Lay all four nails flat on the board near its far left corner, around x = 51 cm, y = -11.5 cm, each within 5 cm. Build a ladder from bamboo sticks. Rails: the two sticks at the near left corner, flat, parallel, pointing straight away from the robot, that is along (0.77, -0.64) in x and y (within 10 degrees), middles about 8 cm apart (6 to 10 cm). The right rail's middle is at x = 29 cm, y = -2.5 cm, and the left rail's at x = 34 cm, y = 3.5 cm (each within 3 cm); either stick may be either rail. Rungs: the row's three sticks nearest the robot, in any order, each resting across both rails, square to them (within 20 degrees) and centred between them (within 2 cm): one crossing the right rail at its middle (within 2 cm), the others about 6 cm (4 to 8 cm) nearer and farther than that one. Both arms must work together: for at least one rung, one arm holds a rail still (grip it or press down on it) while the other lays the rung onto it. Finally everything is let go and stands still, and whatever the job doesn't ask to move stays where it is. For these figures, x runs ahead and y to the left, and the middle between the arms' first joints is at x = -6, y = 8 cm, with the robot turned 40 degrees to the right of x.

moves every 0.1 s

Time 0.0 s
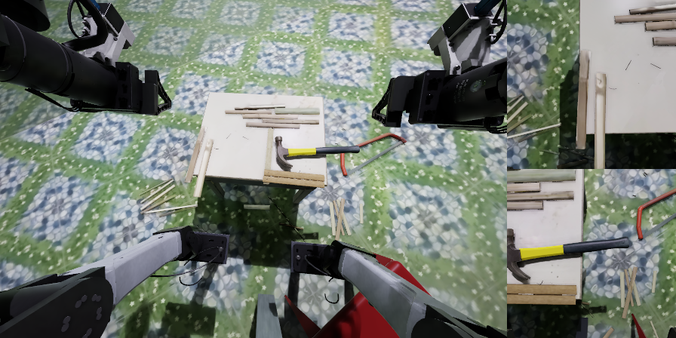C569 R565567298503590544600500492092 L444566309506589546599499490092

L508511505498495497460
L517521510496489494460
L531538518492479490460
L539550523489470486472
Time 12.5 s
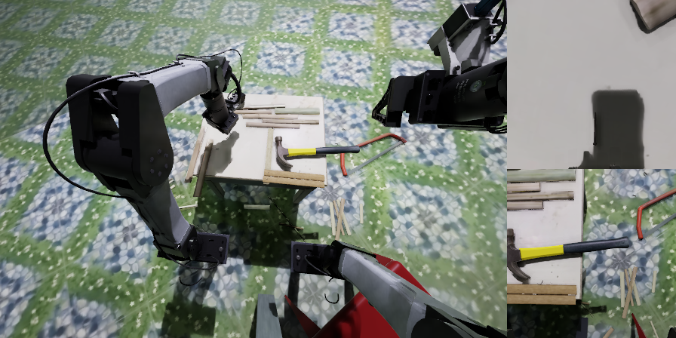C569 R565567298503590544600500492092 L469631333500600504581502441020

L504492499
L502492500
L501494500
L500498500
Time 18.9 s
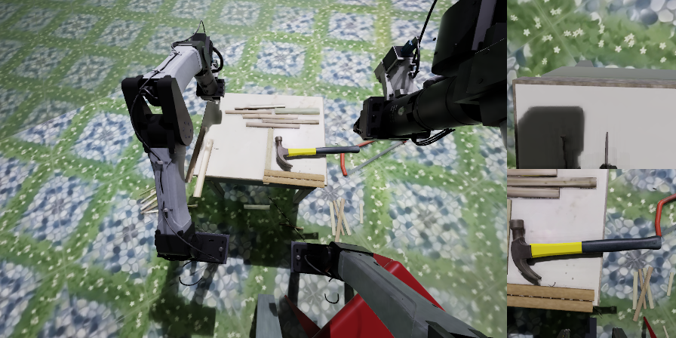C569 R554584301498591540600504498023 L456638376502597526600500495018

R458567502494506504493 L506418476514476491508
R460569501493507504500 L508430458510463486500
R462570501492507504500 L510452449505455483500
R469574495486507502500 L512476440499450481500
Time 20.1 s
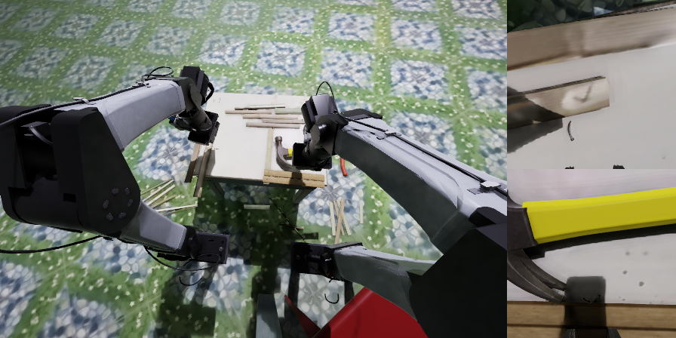C569 R534628298496599512599505491020 L458629323502599514527486595024

R502503497 L508499496500494499500
R501503497 L508497499
R501503497 L507497499
R501502498 L507497499
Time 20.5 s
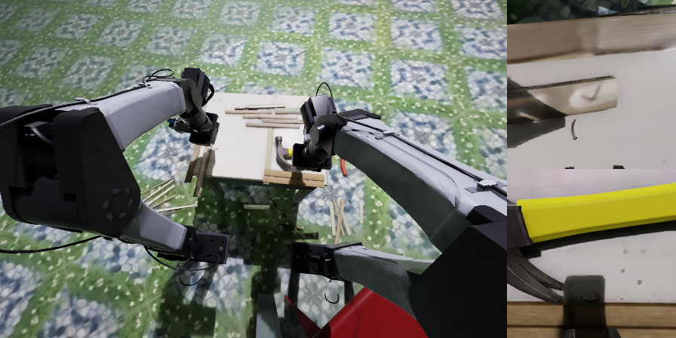C569 R534628297497599511599504490020 L459629323502599513522487597024

L507497499
L505496500
L503496501
L501496501
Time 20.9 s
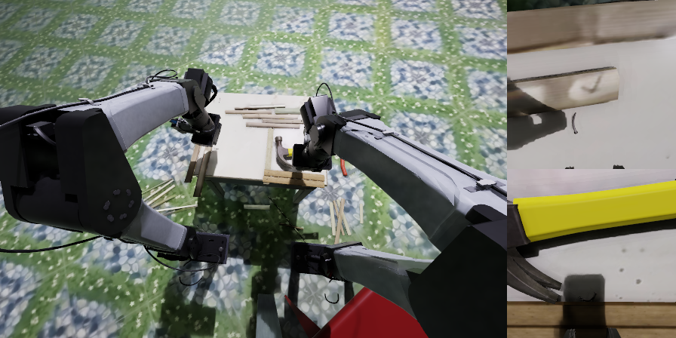C569 R534628297497599511599504490020 L460630322502599513523487596024

L500496501
L500496501
L500496501
L500496502
L500497501
L500498501
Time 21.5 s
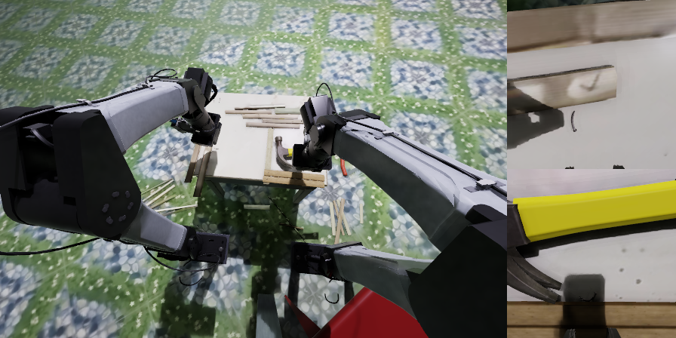C569 R534628297497599511599504490020 L460629323502599514523486596024

hold
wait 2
R500511508 L500512499496500500500
R500522516 L501523497492500501500
R501526512497500499500 L501530495489500501500
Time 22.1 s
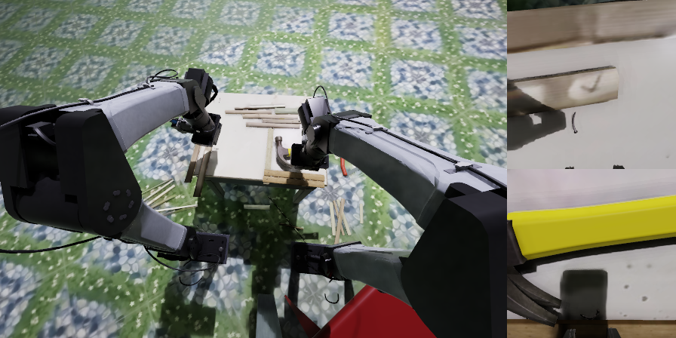C569 R534633299498600509599503490020 L460631322501599512523488597024

R502523502494500499500 L500534494488500501500
R502515500495500499500 L500526495491499501500
R501511501497500499500 L500520497493499501500
R502508501498500500500 L500517498494499501500
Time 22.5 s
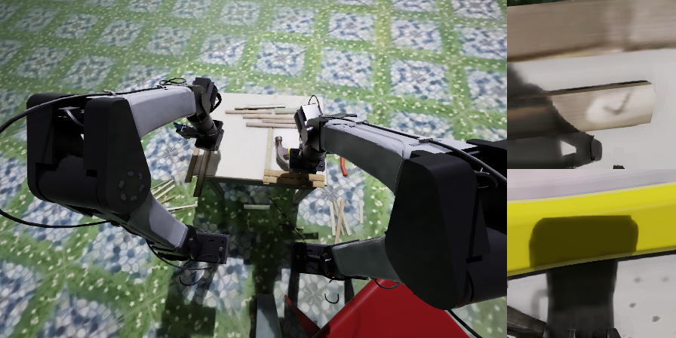C569 R534639297499600501599501490020 L460637320500600504523496597024

R502507499497500499500 L500517498494500501500
R502506499 L500514499495500500500
R502507499497500500500 L500513499496500500500
R502507499 L500511500496500500500
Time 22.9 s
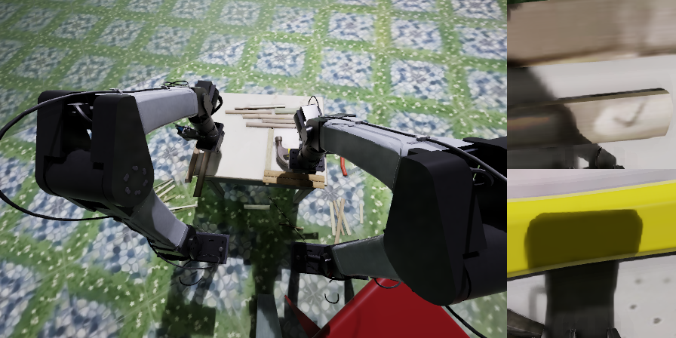C569 R534640297500600500599500490020 L460639319500600501523499597024

R502507499 L500510500496500500500
R502507499 L500509500497500500500
R502507499 L500508501
R502507499 L500508500
R502507499 L500508500
R502507499 L500508500
R502507499 L500508500
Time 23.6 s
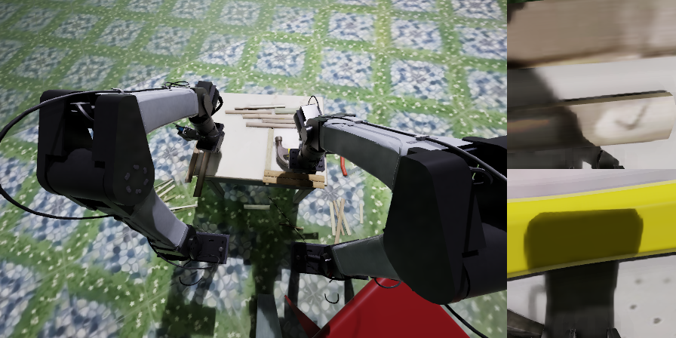C569 R534640297500600500599500490020 L460640319500600501523499597024

R502506500498500500491 L500507501498500500489
R501505500499500500491 L500505502498500500489
R501505500499500500492 L500505502498500500488
R501506500 L500505501498500500494
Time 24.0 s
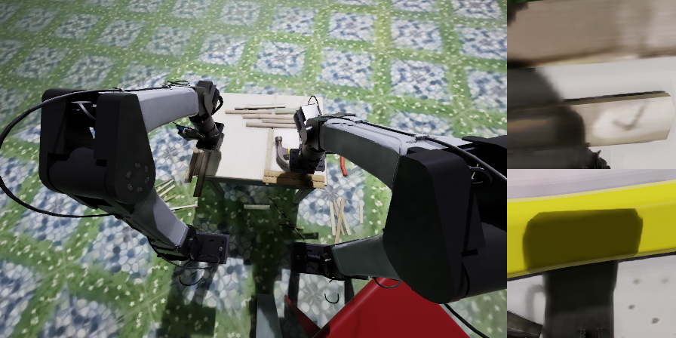C569 R535640297500600500599500490007 L460640320500600500523500597008

R501505500499499500492 L500505501499500500490
R501505500499499500495 L500504501499500500494
R501504500 L501497502501500499500
R501504501 L501490505504500499500
R502502504500500501500 L502467511512500498500
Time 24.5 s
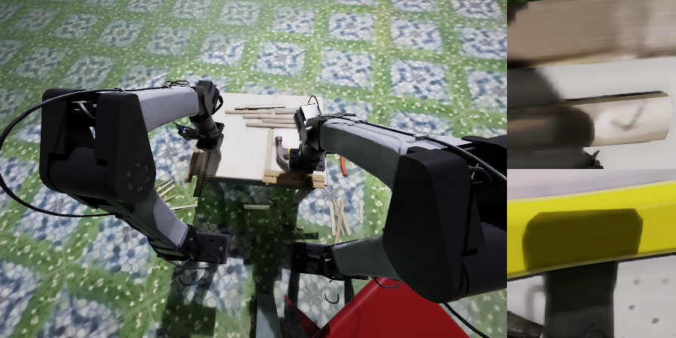C569 R535640297500600500599500490001 L460639320500600501523499597002

R502500508501500501499 L502444517520501497498
R502496512503500501499 L500436540523516499498
R503493516504500501499 L497442560522532503498
R503493515504500501500 L494468568514546509498
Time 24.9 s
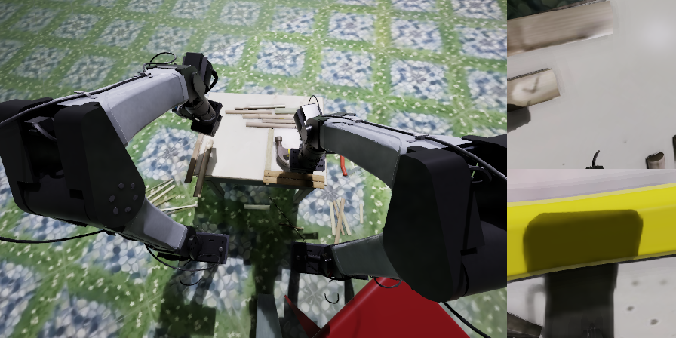C569 R535640298500600500599500490001 L462622335503597524539477589002

R502493515504499501500 L488489562506552514498
R501493513504499501499 L485504555501555517498
R501493513504499501499 L485504556501558517498
R501493513504500501499 L485499559503559517498
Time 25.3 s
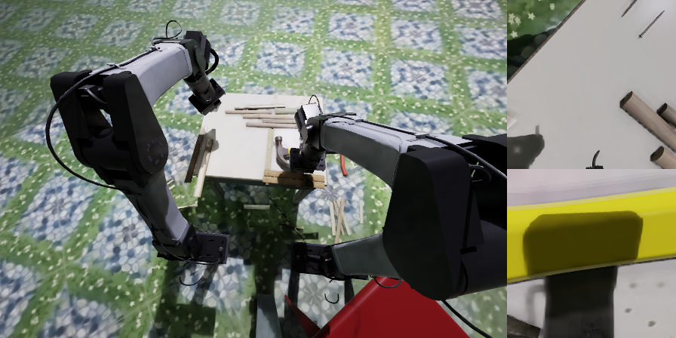C569 R535639298500600500599500490001 L459624354502597523581485557002

R501493513504500501499 L485498559503559517498
R501494511503500501499 L485508550501554515498
R500497507 L486518542499549513498
R499499504 L487526524496535509498
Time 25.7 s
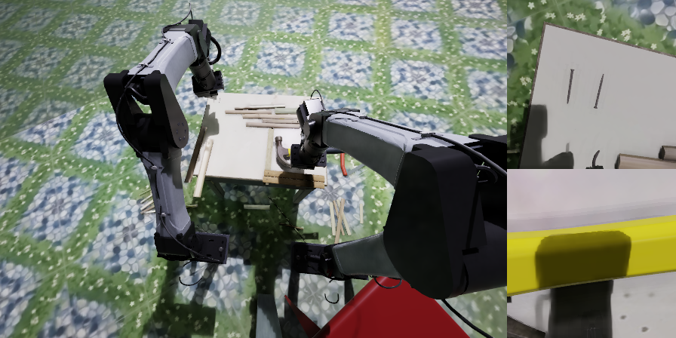C569 R536638301500600503599501490001 L457629370501598521599497510002

R499500501 L489528512495523506498
L491526498494512503498
L492523493493506501499
L492514493495503501499
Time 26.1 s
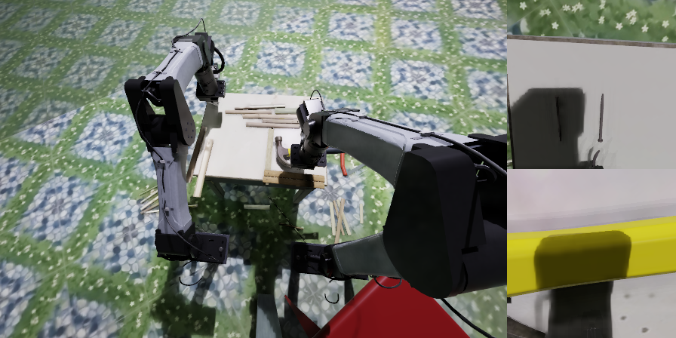C569 R536638301500600503599501490001 L456639370501599514600500496002

L492509495496502500499
L492503497
L492502498
L492502498
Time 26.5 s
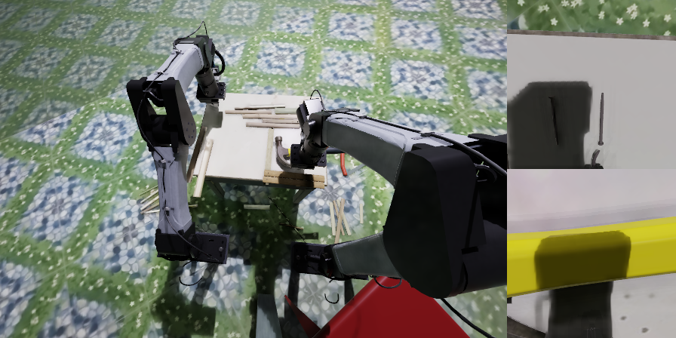C569 R536638301500600503599501490001 L456639370500599513600500494002

L492502498
L493502500
L496502500
L499502500
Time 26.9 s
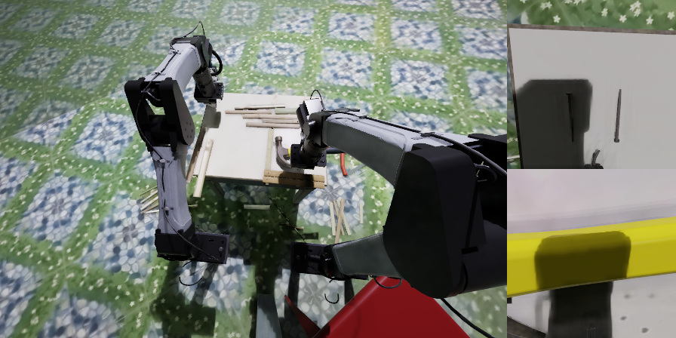C569 R536638301500600503599501490001 L454639369500599512600500495002

L501502500
L501502499
hold
hold
L500502499
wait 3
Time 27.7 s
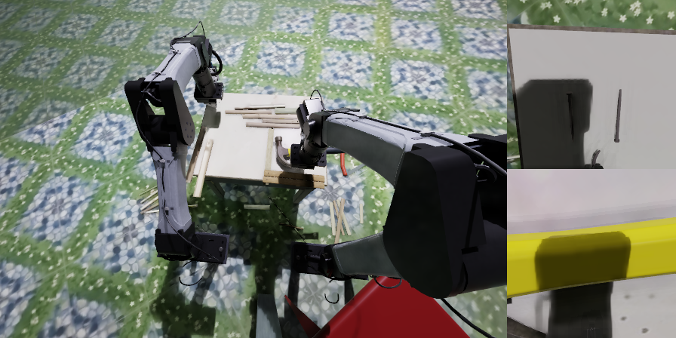C569 R536638301500600503599501490001 L454639369500599512600500494002

L500501499500499500516
L500501499500499500516
R499471507512500502500 L500473503506499500511
R498441515523500504500 L500445507512499500500
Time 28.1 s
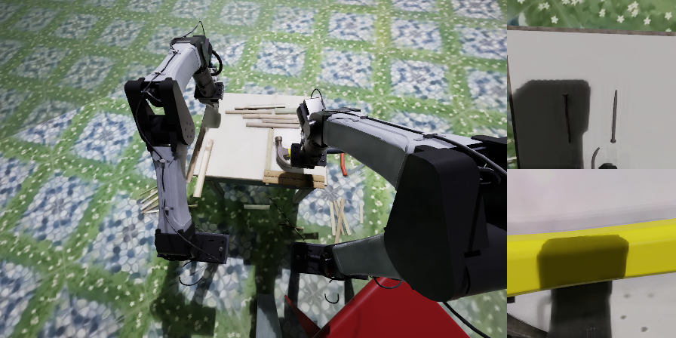C569 R535635302499600508599502490001 L455639369501599512600499494016

R486420531533497506500 L499430490519500500528
R476417541535495507500 L498415475527500500528
R458450551526490506500 L497425447527501500514
R443480554517486504500 L496447431524502500500
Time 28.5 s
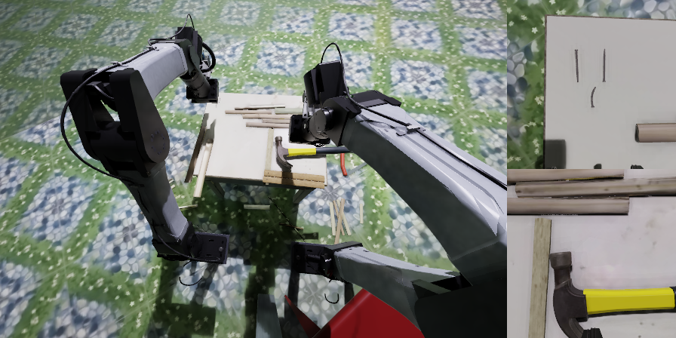C569 R527611319490589544599512498001 L454623360502593536600500494044

R436504554510484501500 L496475418518502500500
R435516551506484500500 L495492415515503500500
R436513551508484499500 L496493417516503500500
R435508553510484499500 L496489421519503500500
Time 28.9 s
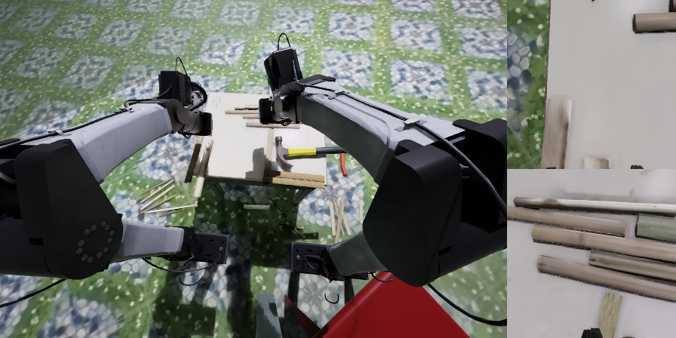C569 R506615340481584551598513516001 L452624331503586550600501492044

R435507554511484499500 L498492426518503500500
R435509553511484498500 L499498429515503500500
R436510552511484497500 L500509451506503500500
R436510551512484497500 L501514474499503499500
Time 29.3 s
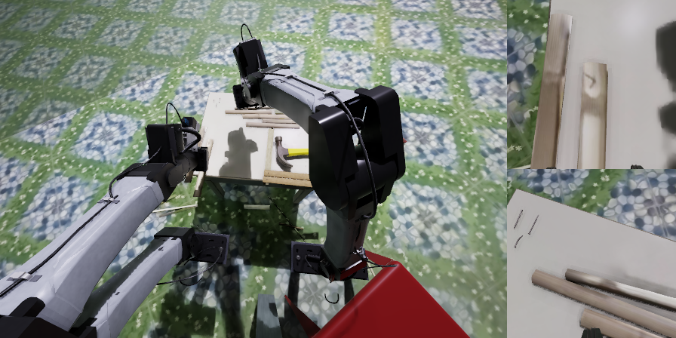C569 R485618360472576558594510532001 L450626309502581559600503491044

R439510548512485497500 L502510491498502499500
R443510544511486496500 L503503496
R453518533508488496500 L504497499502502499500
R462527523505490495500 L504495500503502499500
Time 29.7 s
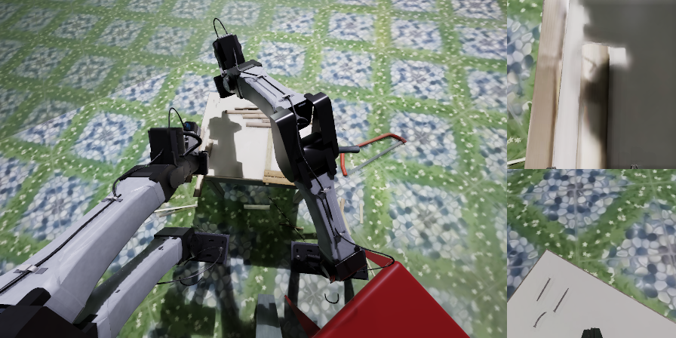C569 R469621377466569564590504544001 L450629307503583556600503491044

R476536509500492494500 L504495500503502499500
R485540500496494494500 L504495500503502499500
R493542491494496494500 L503495501503502499500
R496541487493497495500 L503495501503501499500
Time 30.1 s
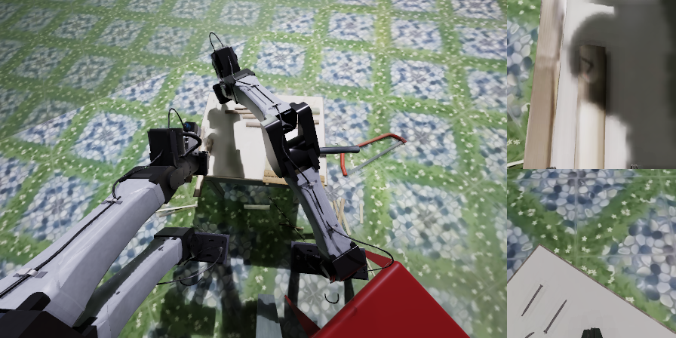C569 R466632380467572561588501547001 L450628307504582557599503490044

R495529487494497496500 L502497501
R495523487495498497500 L501498500
R495520488496498497500
R495518488496498497499
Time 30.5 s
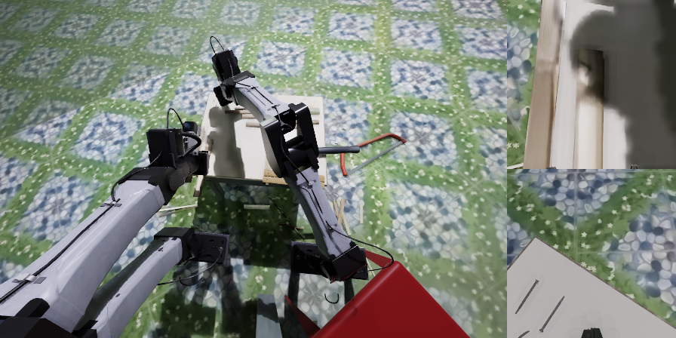C569 R466634379467573560588500547001 L451628307504581558599502490044

R495518488496498497500
R495518488496498497500
R496517489496498497500
R498513493497499498500
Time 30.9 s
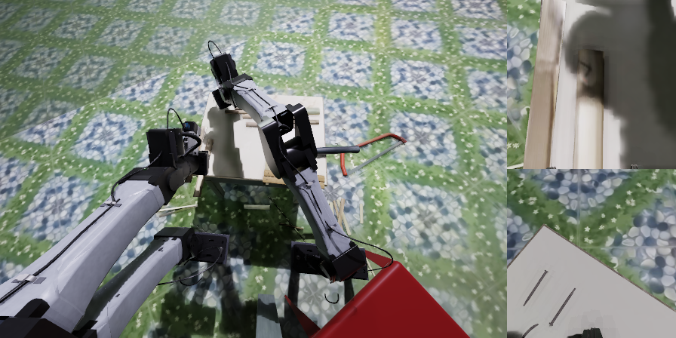C569 R465637377467575558587500549001 L451628307504581558599502490044

R500508497
R502504499
R502502500
R502502499
R502502500
R502502500
R501502500
R501502500
R501502500
R501502500
R501502500
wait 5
R500501500500500500516 L499513496494500500500
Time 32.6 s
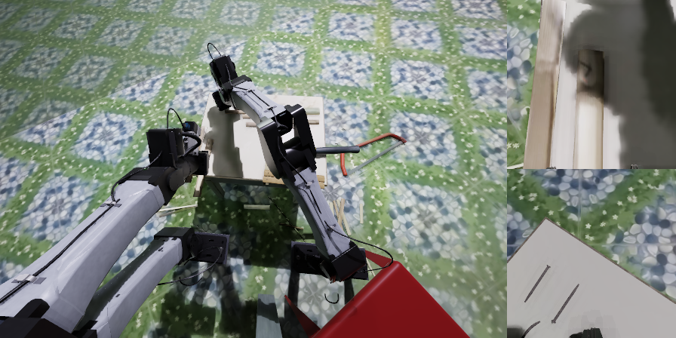C569 R464638376468575557587500549003 L451628307504581558599502490044

R500500500500500500516 L497525493488500500500
R499471503505500503512 L498531490486500500500
R496439506510500506500 L498528490487500500500
R508418503512496505520 L498519493491500500500
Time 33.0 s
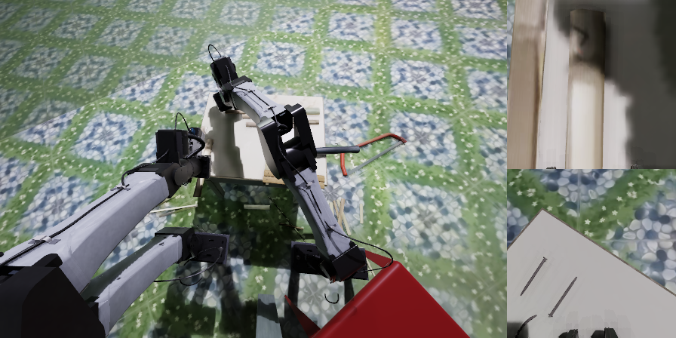C569 R465639375469577556587500549022 L451636304504588547599501489044

R519396502515492505519 L498516494492500500500
R542401496514484501509 L498512495494500500500
R564417493512479498500 L498511496495500500500
R577444488509474494500 L498509497496500500500
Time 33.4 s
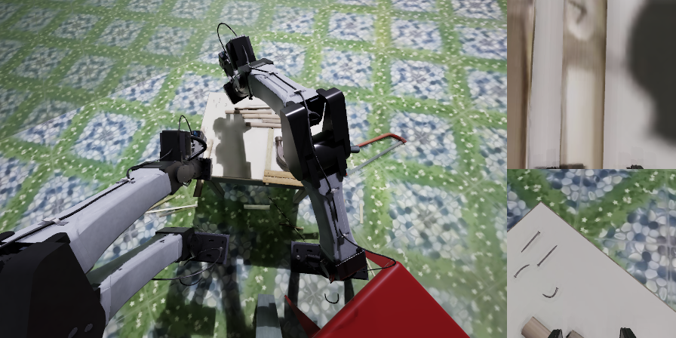C569 R481624371464577554580496559035 L451639303504590543599501489044

R577465483507471492500 L498509497496500500500
R571474477506467492500 L498509497496500500500
R566471476507464494500 L498509496496500500500
R565464479510462496500 L498509496496500500500
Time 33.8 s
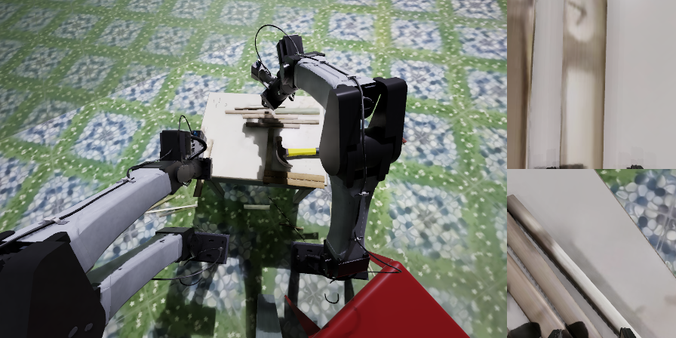C569 R507628363462585537565496576035 L451639303504590543599501489044

R566462482513461498500 L498509496495500500500
R567463484515461499500 L498509496495500500500
R567463488517461500500 L498509496496500500500
R565468494519461502500 L498508496496500500500
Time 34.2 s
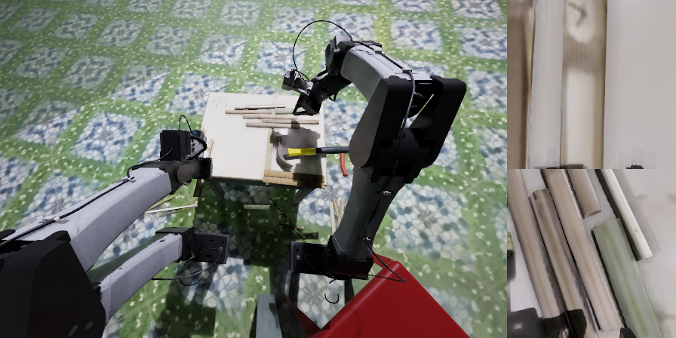C569 R536626351453587516535501594035 L451639303504590543599501489044

R564482496518462502500 L498509495496500500500
R542502499514470503500 L498508496496500500500
R522511504512478503500 L498509495496500500500
R504501508511486503500 L498509495496500500500
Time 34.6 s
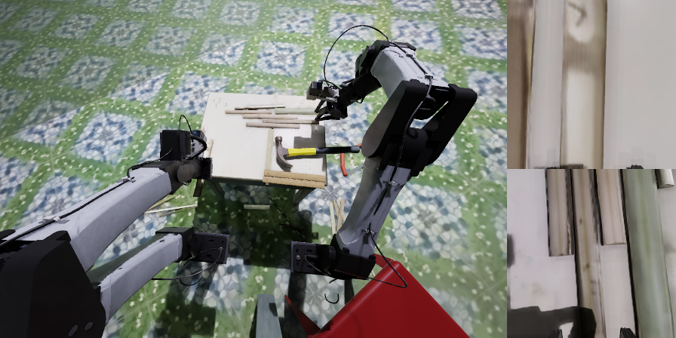C569 R552632347448585506511500599035 L451639303504590543599501489044

R496489511510491502500 L498509495496500500500
R496480513511495502500 L498509495496500500500
R497479513510498502500 L498509495496500500500
R497481512509498502500 L498509495496500500500
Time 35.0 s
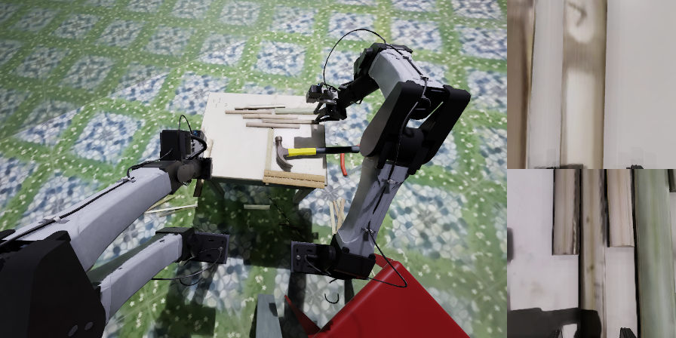C569 R551632347447585505506498600035 L451639303504590543599501489044

R497481511508499501500 L498509495496500500500
R498482511507499501500 L498509495496500500500
R498485507505500501500 L498509495496500500500
R498488505505500500500 L498509495496500500500
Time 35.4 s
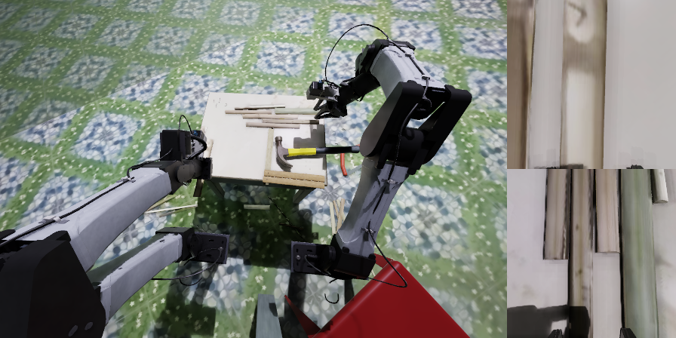C569 R551630350446583508505494600035 L451639303504590543599501489044

R499492502 L498509495496500500500
R499492500 L498509495496500500500
R499494498 L498509495496500500500
R499498498 L498509495496500500500
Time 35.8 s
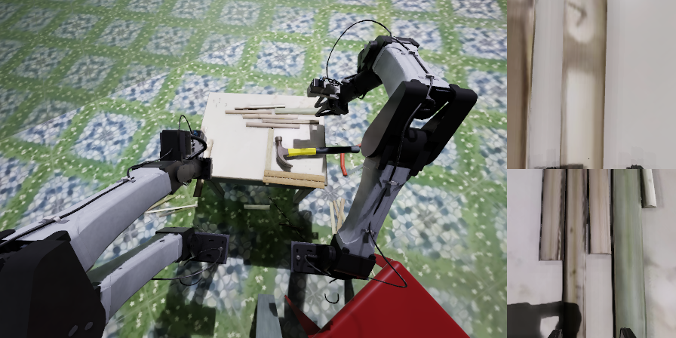C569 R551627350446583511505491599035 L451639303504590543599501489044

R499502498 L498509495496500500500
R499503498 L498509495496500500500
R499502499 L498509495496500500500
L498509495496500500500
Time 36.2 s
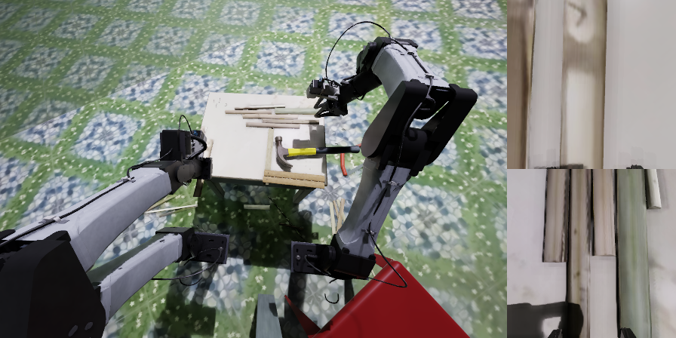C569 R551628350446583510505492600035 L451639303504590543599501489044

L498509495496500500500
L498509495496500500500
L498509495496500500500
R501511498496500501500 L498509494495500500487
R500523496493500501500 L498510493495500500487
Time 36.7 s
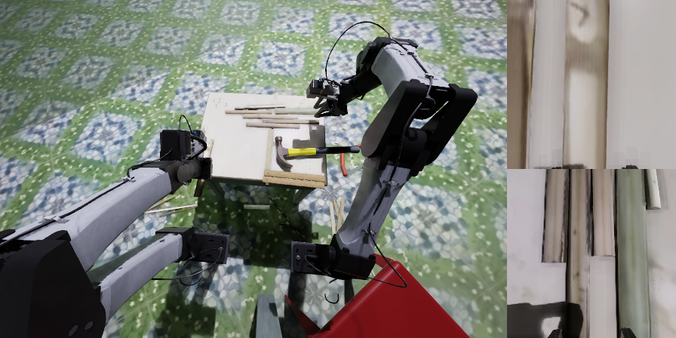C569 R550628350446583510505491600035 L451639303504590543599501489035

R500529496492500501500 L498512492494500500462
R500536495491500502500 L499514490493500500468
R500536495491500502500 L499512490494500500475
R500533495492500502500 L499511491494500500475
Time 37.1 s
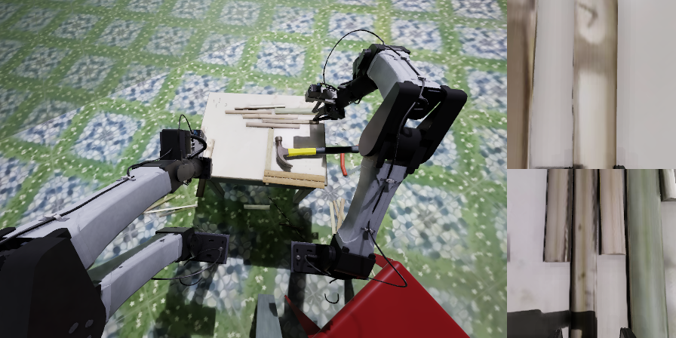C569 R550633349445583506505496600035 L451639304504590543599501490025

R500527496493500501500 L500480504509500500475
R500525497494500501500 L501448518523500500490
R500525497494500501500 L518449531521500499490
R500525497494500501500 L534466540512499498490
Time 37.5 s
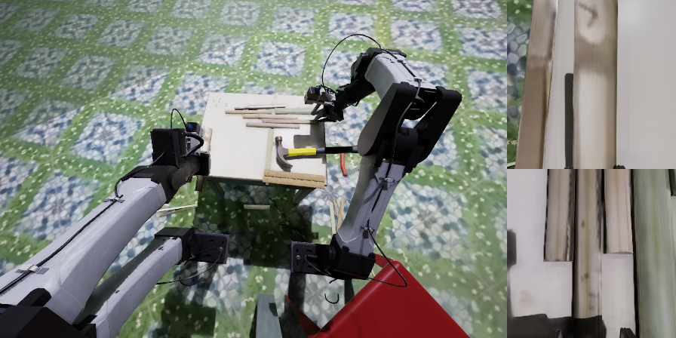C569 R550636348444583505505498600035 L454629308506583556599502488025

R500522498495500501500 L543491541500498497490
R500520498495500501500 L541497542498495498490
R500519498496500501500 L533503536497493499490
R501518499496500501500 L527507531496493500490
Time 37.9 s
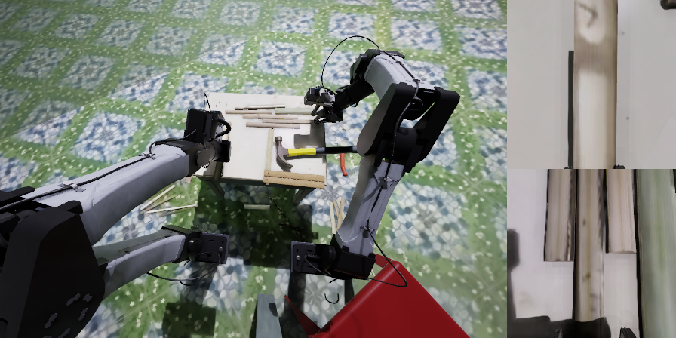C569 R550637348444583504505499600035 L468633317508587549599499486025

R500519498495500501500 L516512521495494501490
R500516498496500501500 L508514514495495502490
R500509498 L503511508497496502490
R501506498 L501507507498498502490
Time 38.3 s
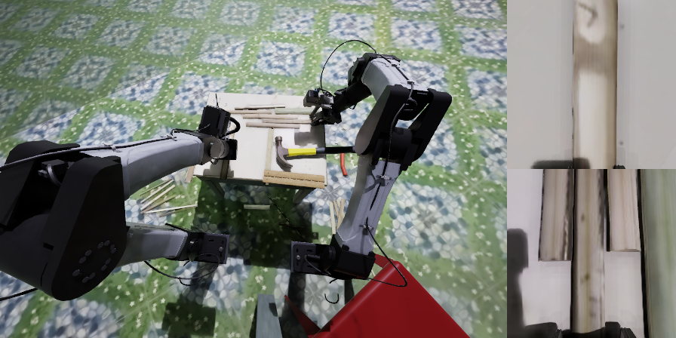C569 R550639348443582502505501600035 L470639319505591542599499490025

R501506498 L502500509
R501506498 L502499508
R501506498 L501499506
R502506497 L501499506
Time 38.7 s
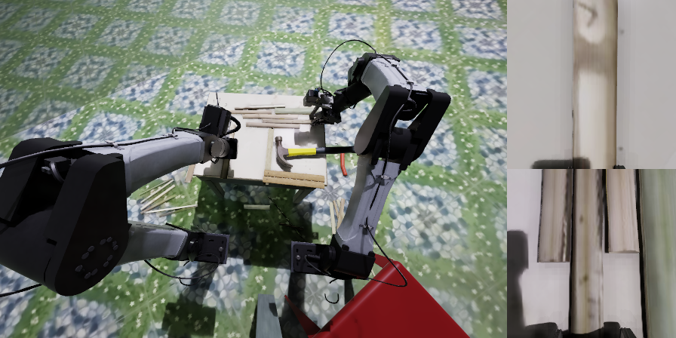C569 R550639349443582502505501600035 L470639319505591542600499490025

R502506497 L501499506
R502506497 L501499506
R502506497 L501499504
R502506497 L501499504
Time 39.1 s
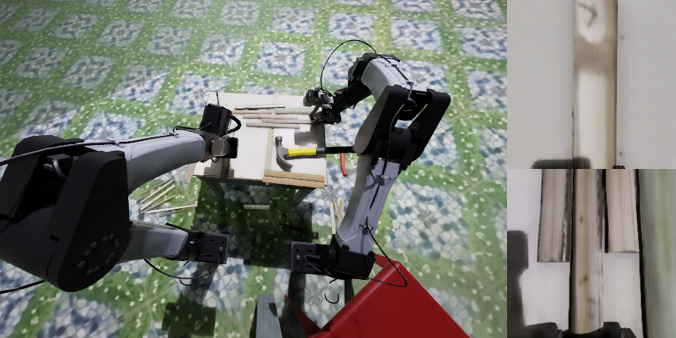C569 R550639349443582502505501600035 L470639320504591542600500490025

R502506497 L501499503
R502506497 L501499502
R502506497
R502507497498500499490 L501499501501500500514
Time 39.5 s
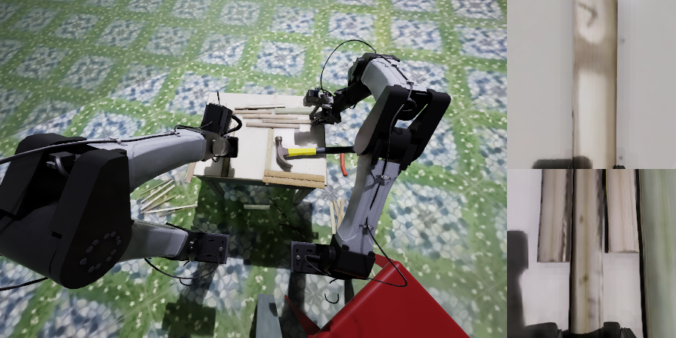C569 R550639349443582502505501600035 L470639321503591542600501491025

R501508497498500499490 L501498501501500500513
R502510496497500499469 L500497501501500500512
R502512495497500499474 L500495502
R502511495497500498482 L501465508512500496500
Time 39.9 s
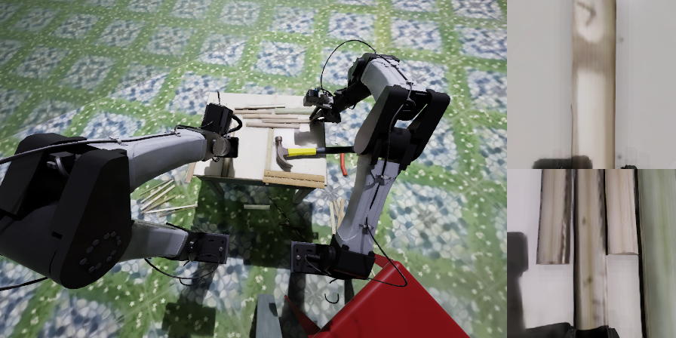C569 R549639349442581502505501600018 L471639321503591542600501491037

R502510495497500498482 L503434515522500493500
R502510495497500498482 L477430511527501496527
R502510495497500498490 L449447501526502501527
R502510495497500498490 L425487487515504509513
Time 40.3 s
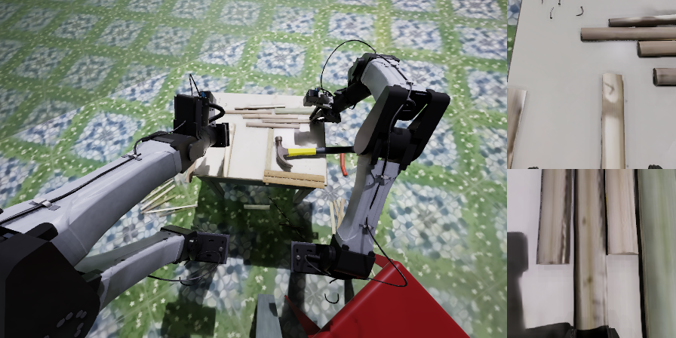C569 R549639349442581502505501600018 L461618326504575567600499495064

R502510495497500498490 L420513478507507513500
R502510495497500498490 L448527480500510510500
R502510495497500498490 L475531483495512506500
R502510495497500498490 L497522489496512503500
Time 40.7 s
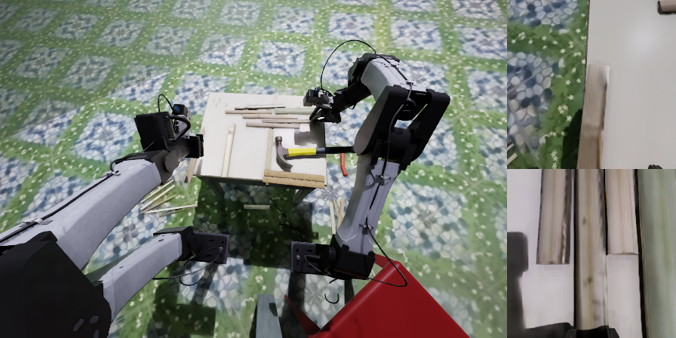C569 R549639349442581502505501600018 L443624322498574567600508494064

R502510495497500498490 L501515491497508501500
R502510495497500498490 L502508493499506500500
R502510494497500498490 L501505494500504500500
R502510494497500498490 L500505494
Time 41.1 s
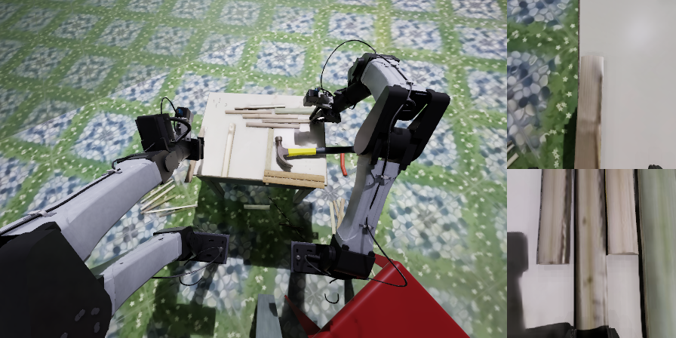C569 R549639349442581502505501600018 L443626321501576565599509488064

R502510494497500498490 L500505494
R502510494497500498490 L500504495
R502510494497500498490 L501501498
R502510494496500498490
